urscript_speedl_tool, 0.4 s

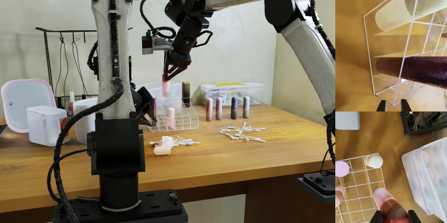R -1 134 988, -42 85 32, -7 -38 92, 26. L -46 255 894, 51 68 53, 76 -65 10, 15. Camera 292, 0 25 97, 100 0 0

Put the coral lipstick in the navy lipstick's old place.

speedl(in_tool([-0.002, -0.006, -0.005, 0.01, -0.01, -0.01]), a=5) # right
rq_move(200) # right
speedl(in_tool([0.000, 0.000, 0.000, 0.00, 0.00, 0.00]), a=5) # left
rq_move(218) # left
